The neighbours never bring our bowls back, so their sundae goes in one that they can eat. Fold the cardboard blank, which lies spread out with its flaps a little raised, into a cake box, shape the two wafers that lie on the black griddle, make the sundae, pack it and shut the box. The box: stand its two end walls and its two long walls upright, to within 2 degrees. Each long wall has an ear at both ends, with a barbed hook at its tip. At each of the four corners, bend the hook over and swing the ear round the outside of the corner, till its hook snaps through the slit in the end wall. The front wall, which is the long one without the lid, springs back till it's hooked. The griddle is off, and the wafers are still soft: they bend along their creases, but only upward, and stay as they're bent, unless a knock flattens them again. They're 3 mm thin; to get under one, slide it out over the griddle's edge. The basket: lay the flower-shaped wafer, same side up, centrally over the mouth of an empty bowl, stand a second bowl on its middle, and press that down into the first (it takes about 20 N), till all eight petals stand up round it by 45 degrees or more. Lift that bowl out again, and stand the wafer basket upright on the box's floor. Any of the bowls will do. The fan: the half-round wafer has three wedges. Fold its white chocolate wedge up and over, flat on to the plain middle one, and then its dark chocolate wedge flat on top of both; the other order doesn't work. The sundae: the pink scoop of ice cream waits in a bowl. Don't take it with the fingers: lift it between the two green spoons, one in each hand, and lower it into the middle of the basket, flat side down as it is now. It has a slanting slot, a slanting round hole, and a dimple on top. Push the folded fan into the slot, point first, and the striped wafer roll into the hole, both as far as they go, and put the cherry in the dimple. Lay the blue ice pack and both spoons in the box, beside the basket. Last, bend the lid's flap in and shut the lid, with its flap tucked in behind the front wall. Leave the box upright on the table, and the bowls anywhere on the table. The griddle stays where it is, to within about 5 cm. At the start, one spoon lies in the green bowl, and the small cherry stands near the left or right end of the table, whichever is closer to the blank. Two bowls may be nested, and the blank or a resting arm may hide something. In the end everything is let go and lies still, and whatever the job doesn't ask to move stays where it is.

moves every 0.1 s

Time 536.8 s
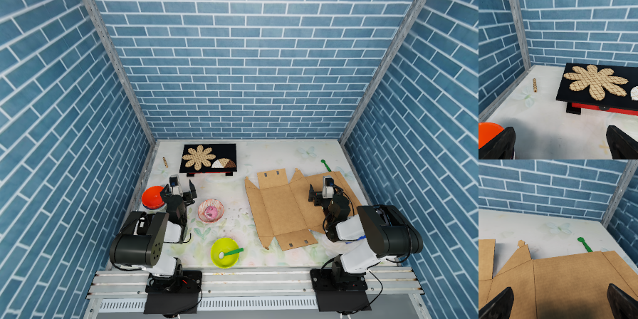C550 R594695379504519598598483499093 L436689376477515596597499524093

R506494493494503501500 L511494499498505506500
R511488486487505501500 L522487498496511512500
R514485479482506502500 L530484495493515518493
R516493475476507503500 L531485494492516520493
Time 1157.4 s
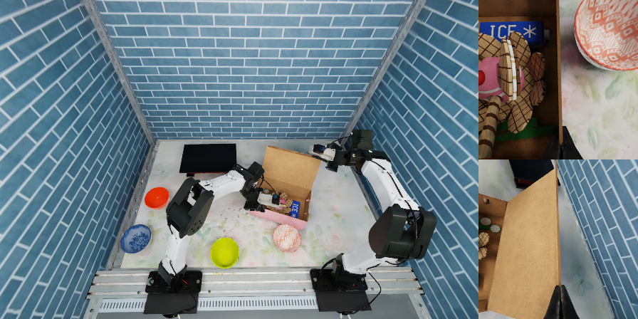C550 R579662389441559555525448582002 L529706348551584481469497405002

R493491493526500490499 L500501502
R493490494527500490499 L500501502
R493491494527501490499 L500501502
R493491495527501490499 L499501502
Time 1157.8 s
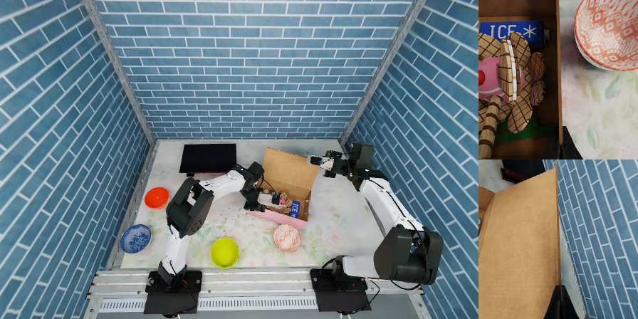C550 R578662385446546571519425564002 L529706348551584481469497405002

R494491496528501490499 L499501502
R494491496528501490499 L499501502
R494491496528501490499 L500501502
R494491496528501491499 L500501502
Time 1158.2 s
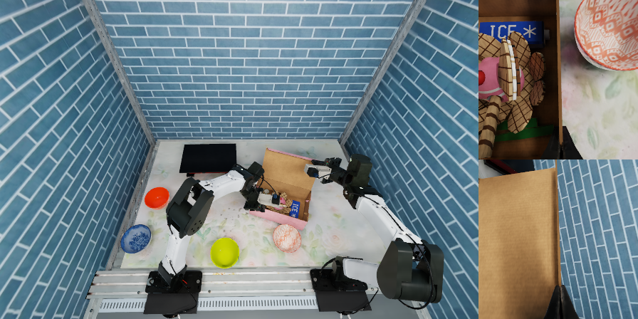C550 R577663384450531581512410542002 L529706348551584481469497405002

R494492496528501491499 L499500502
R495492496528502491499 L499501502
R494494497526502492499 L499501502
R495496497522502493499 L500500502
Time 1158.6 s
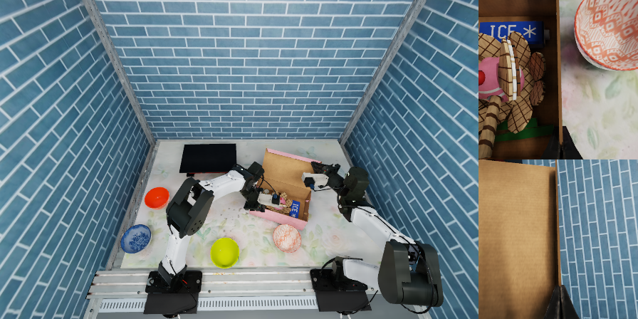C550 R577664383452513586504402517002 L529706348551584481469497405002

R495498499519502494499 L500501502
R495498499520501494499 L499501502
R494498497523501493499 L499501502
R495498495525501492499 L499501502
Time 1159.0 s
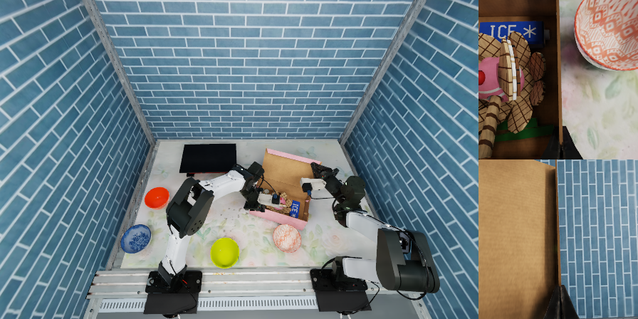C550 R577665383452499588497400497002 L529706348551584481469497405002

R497498494526501492499 L500501502
R497497494519501495499 L500501502
R497495495512501497499 L500501502
R497495495506501499499 L499501502
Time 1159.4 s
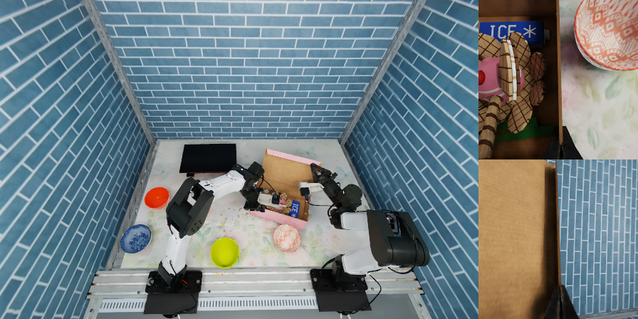C550 R577665383452486587491402480002 L529706348551584481469497405002

R498495497503501500499 L499501502
R498496498 L499501502
R498496498 L499501502
R498496498 L499501502
R498496498 L500501502
R498496498 L499501502
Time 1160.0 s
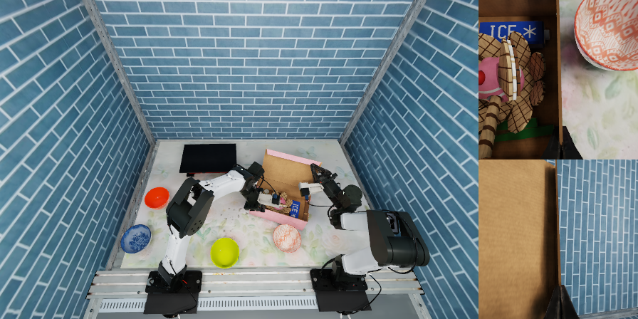C550 R577665382452486587491403479002 L529706348551584480469497405002

R498496498 L500500502
R498496499 L499501502
R498496499 L499501502
R498497500 L499501502
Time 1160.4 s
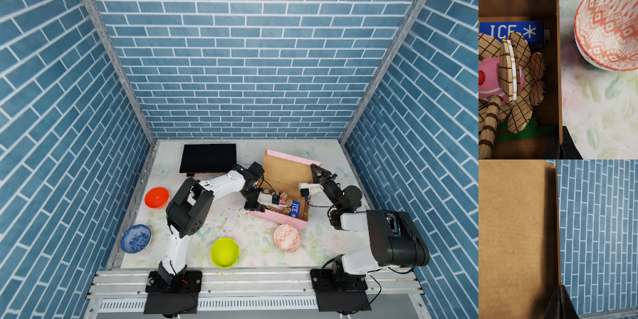C550 R577665382452486586491403479002 L529706348551584480469497405002

R498497500 L499501502
R498497500
R498497500 L500500502
R498497500
R498502499499500500514 L499500502
R499507499498499500513 L499501502
R500507499498499500509 L499501502
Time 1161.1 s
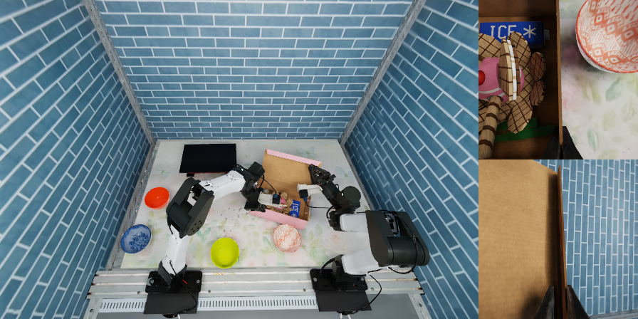C550 R575666381451486586491403479014 L530706348551584481470496405002

R504503501 L498501502
R510502491 L497501502
R516501481500501500500 L497501501
R518502476498502500500 L497501501
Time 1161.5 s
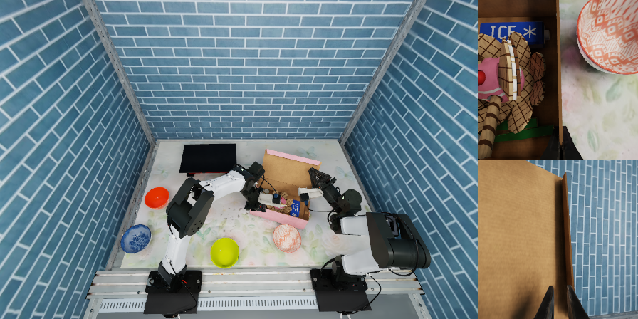C550 R576669377450489586491402482014 L530706348551584481471496404002

R519496478497502499500 L497501501
R512484488492504498500 L497501501
R507478497485506497500 L496501501
R505481503478508497495 L496502501
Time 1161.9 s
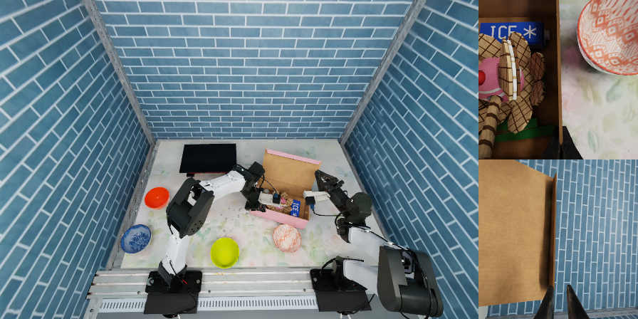C550 R578660371452491587488402483013 L530706348552584481471496404002

R507489508471510496495 L496502501
R510507508464512496500 L496501501
R512515506462513496500 L496501501
R513515502463513495500 L496502501
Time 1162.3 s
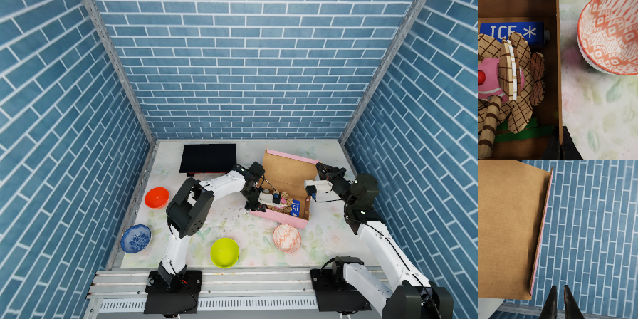C550 R577654373457515589484402509008 L530706348552584481471496404002

R513510500465513495500 L496502501
R513507502466513494492 L496502501
R513507505466513494492 L496501501
R514509514467513494500 L496502501
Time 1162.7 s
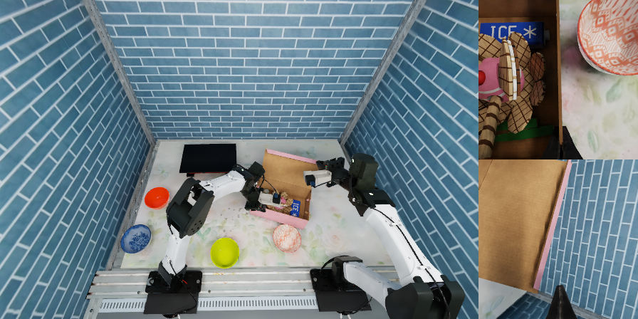C550 R578653376466544583480410540000 L530706348552584481471496404002

R516511520468513494500 L496502501
R516511525469513495500 L496502501
R516510525470513495500 L496502501
R514507524471512496500 L496502501
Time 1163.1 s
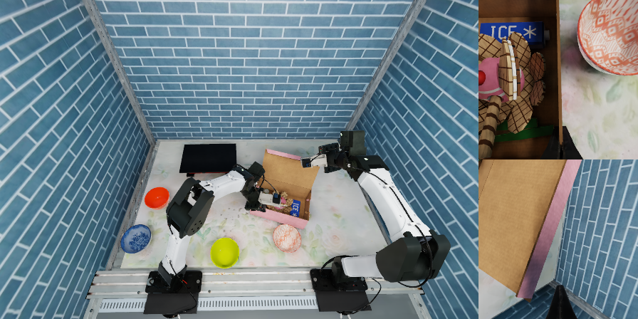C550 R580656387477569568480428566000 L530706348552584481471496404002

R514506523471512496500 L496501501
R514505521471512496500 L496501501
R514506518470512495500 L496501501
R514516510473511495500 L496501501
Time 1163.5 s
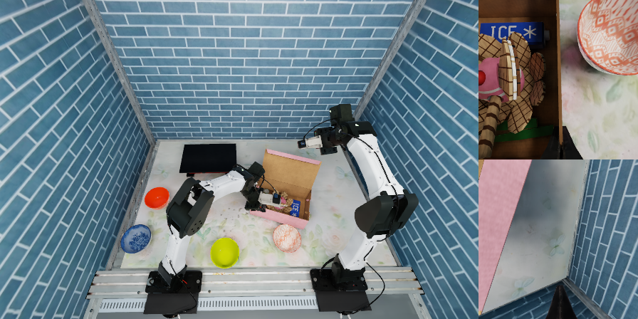C550 R581655400486584552483446582000 L530706348552584481471496404002

R513525500476509496500 L496501501
R512527489481507497500 L496501501
R510521486488506498500 L497501501
R508514488495504499500 L497501501
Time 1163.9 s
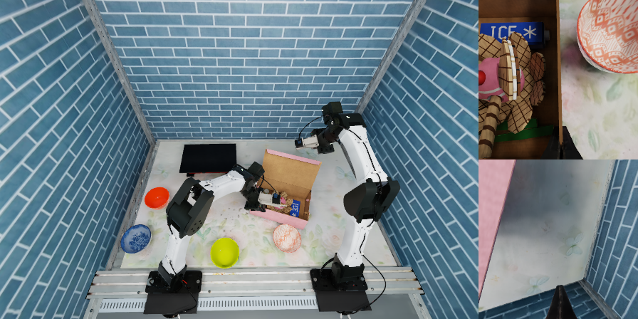C550 R582664399491593537485462591000 L530706348552584481470497405002

R507512490498504500500 L498501501
R507502494502503500500 L498501500
R506491499506503500500 L498501500
R505488502507503500500 L498501500
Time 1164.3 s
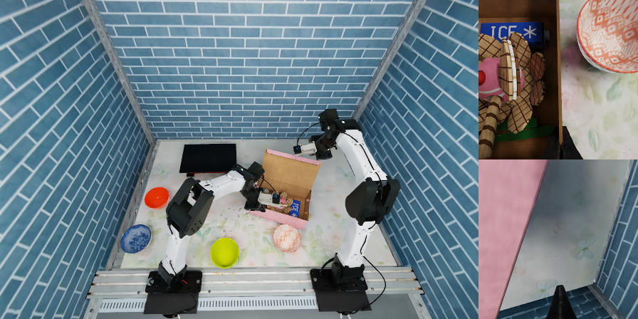C550 R583670397492594533485466593000 L530706348552584481470497405002

R505490503506502500500 L498501500
R505494503505502500500 L498501500
R505496502504502500500 L498501500
R505493501504502500500 L498501500
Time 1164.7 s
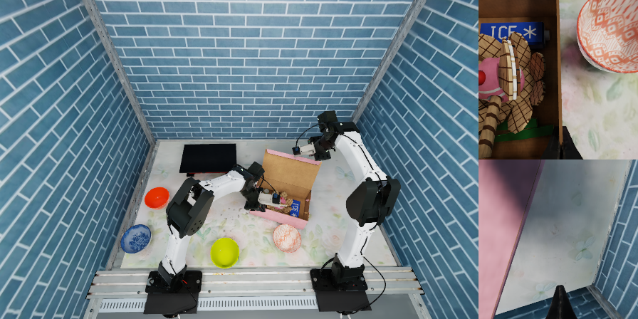C550 R582672398492593535485464592000 L530706348552584481470497405002

R505488500504502500500
R506487499504502500500 L498501500
R507487498503503500500
R507488498503503500500
